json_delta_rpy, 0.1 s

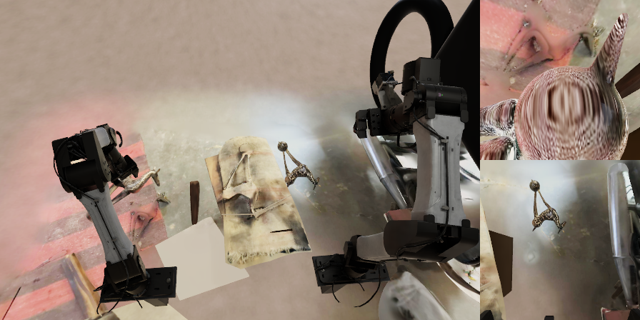R 278 -354 615, 50 -1 -87, 1 -100 1, 95. L 372 404 262, -8 -10 -99, 65 -76 2, 49. Camera -189 27 1196, 56 -3 -83, -7 -100 0

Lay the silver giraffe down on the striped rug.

{"left": {"position": {"x": 2.3, "y": 9.0, "z": -11.5}, "rotation": {"roll": -0.1, "pitch": 0.2, "yaw": -0.8}, "grip": 0.08}}
